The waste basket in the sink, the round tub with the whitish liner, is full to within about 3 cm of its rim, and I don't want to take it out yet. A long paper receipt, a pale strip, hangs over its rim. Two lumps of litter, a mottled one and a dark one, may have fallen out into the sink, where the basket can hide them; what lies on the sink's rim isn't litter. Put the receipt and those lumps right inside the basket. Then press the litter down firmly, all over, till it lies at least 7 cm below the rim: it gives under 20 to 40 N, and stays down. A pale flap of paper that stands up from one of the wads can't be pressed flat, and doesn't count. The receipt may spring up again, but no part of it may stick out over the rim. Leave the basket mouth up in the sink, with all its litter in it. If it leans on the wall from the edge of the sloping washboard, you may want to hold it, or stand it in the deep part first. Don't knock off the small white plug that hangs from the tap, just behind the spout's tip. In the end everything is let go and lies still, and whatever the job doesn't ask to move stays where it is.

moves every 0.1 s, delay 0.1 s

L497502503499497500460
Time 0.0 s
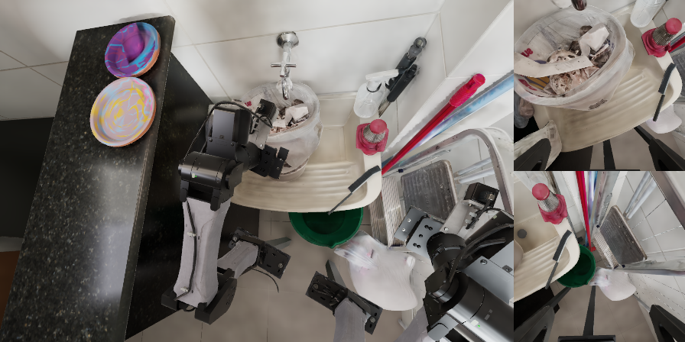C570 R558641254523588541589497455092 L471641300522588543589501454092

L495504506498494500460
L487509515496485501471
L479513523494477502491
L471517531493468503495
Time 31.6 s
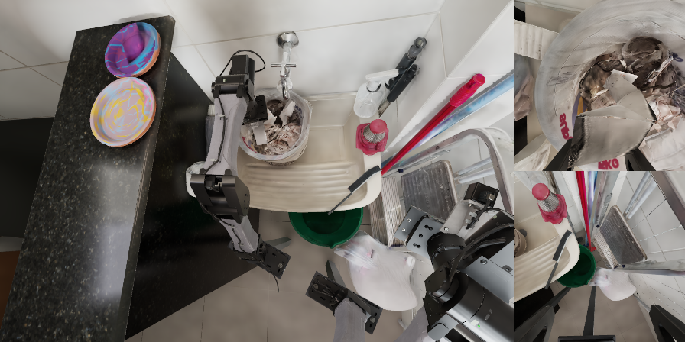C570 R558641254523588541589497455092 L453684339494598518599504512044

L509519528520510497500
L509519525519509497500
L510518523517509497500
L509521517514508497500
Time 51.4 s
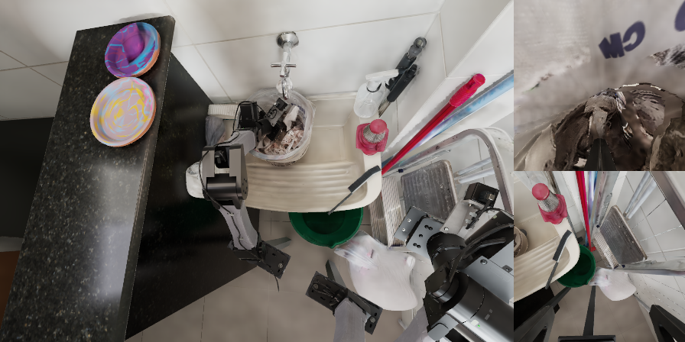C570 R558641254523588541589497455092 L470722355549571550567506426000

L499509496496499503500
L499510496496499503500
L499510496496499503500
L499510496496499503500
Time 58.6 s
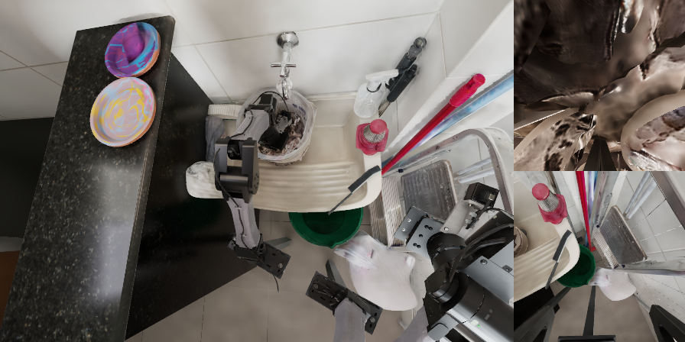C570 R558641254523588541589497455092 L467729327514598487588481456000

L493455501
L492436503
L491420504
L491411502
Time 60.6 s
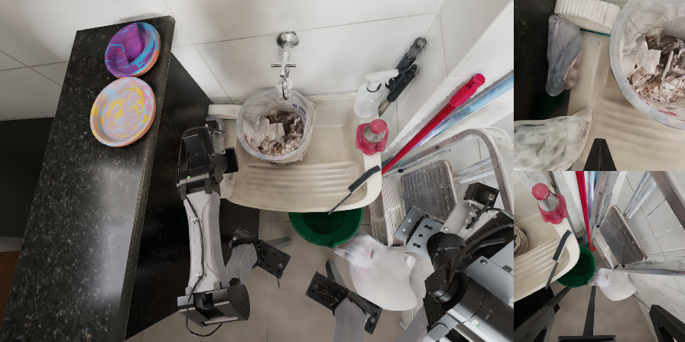C570 R558641254523588541589497455092 L431672306489585551599504514000

L493472506519494499500
L497477507516496499500
L499477508515498499500
L500477508514498499500
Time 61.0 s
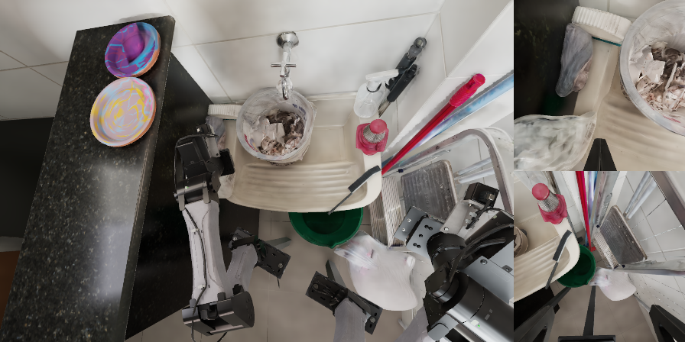C570 R558641254523588541589497455092 L429671306487583554598504518000

L500478507514498499500
L500478507514498499500
L500480506512499500500
L500484506509499500500
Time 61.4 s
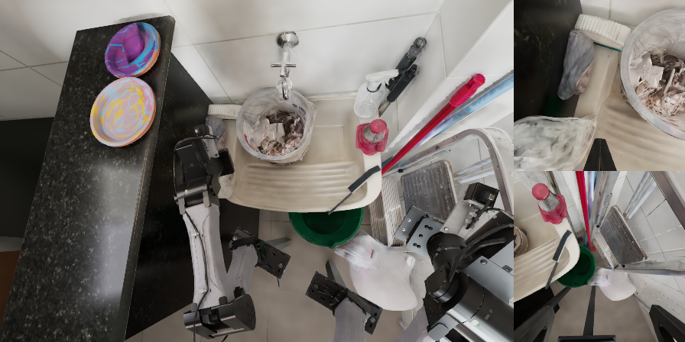C570 R558641254523588541589497455092 L428667306485579559598503521000

L501491506506500499500
L502496504503501499500
L502499502
L502500500
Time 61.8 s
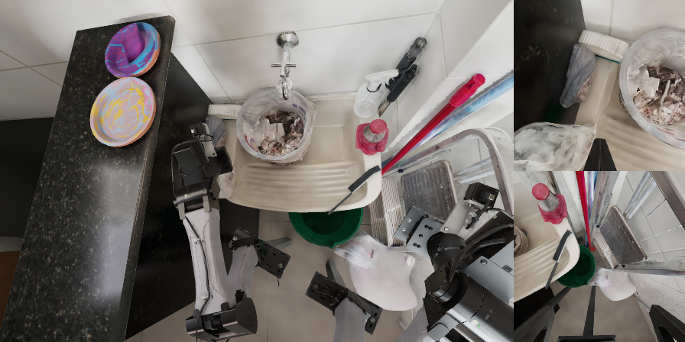C570 R558641254523588541589497455092 L428665308485576563598502521000

hold
hold
hold
hold
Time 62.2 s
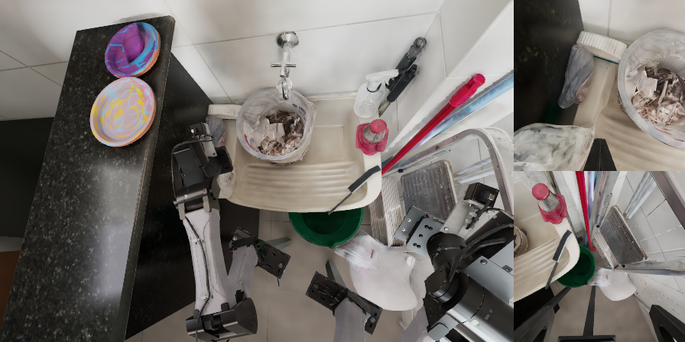C570 R558641254523588541589497455092 L428665308486576564598501521000

hold
L500501499499500500540
L500501499499500500540
L500501499499500500540
L500501499499500500522
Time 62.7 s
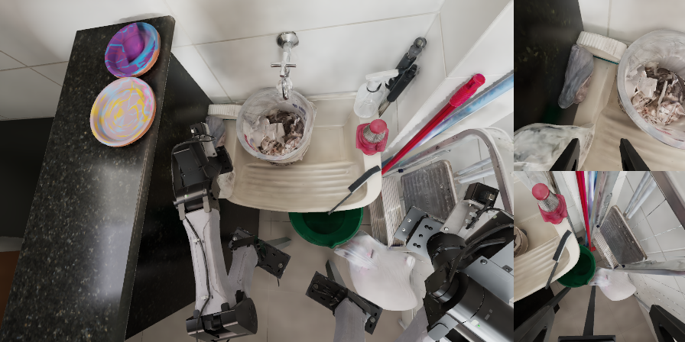C570 R558641254523588541589497455092 L428665308486576564598501521046

L500501499499500500514
hold
hold
hold
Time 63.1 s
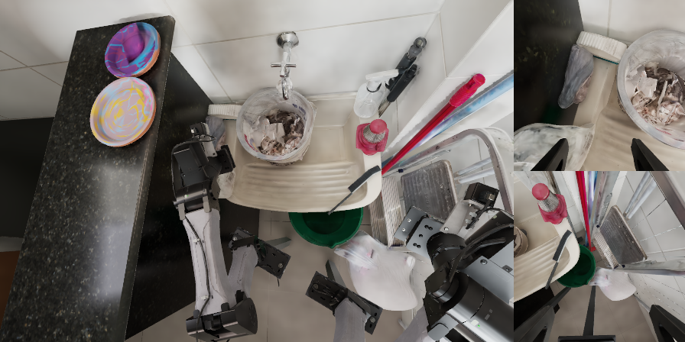C570 R558641254523588541589497455092 L429665308486576564598501521059

hold
hold
hold
hold
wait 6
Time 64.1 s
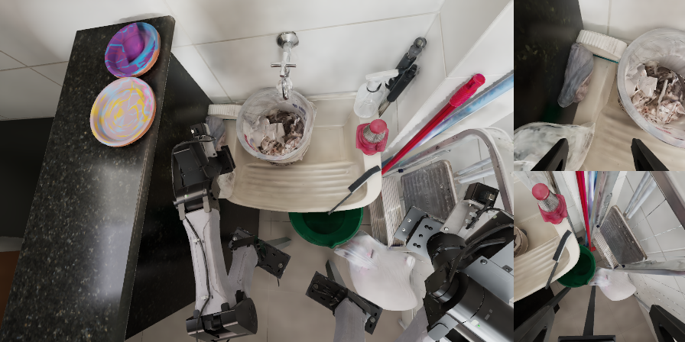C570 R558641254523588541589497455092 L429665307486576563598501521059

hold
hold
hold
hold
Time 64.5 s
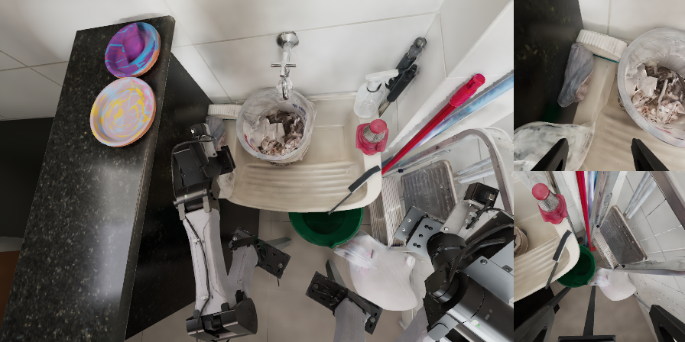C570 R558641254523588541589497455092 L429665307486576563598501521059

hold
hold
hold
hold
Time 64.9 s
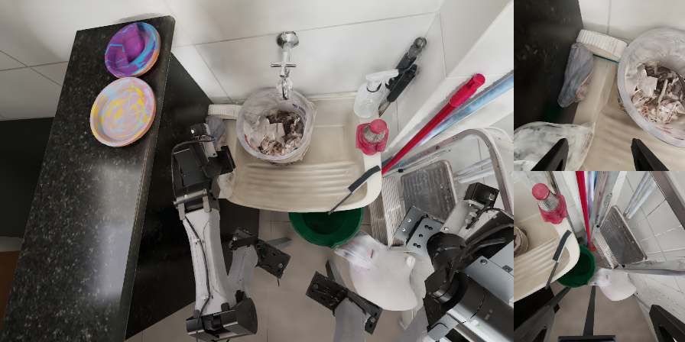C570 R558641254523588541589497455092 L429665307486576563598501521059

done
